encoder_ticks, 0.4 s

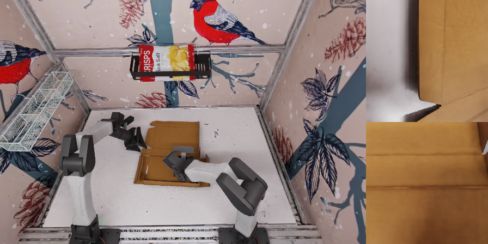R joints 50 102 56 -18 30 46, 282 -64 15, 63 -4 -78, -7 -100 -1, 41. L joints -4 126 93 -42 39 -10, 413 162 34, 15 -64 -75, -3 -76 65, 54. Camera -127 -76 887, 65 1 -76, 0 -100 -2
2613,3210,2687,1843,2391,2573,41,2002,3486,3103,1569,2492,1931,54

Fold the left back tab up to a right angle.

2609,3215,2684,1828,2380,2574,42,1997,3490,3104,1572,2490,1926,54
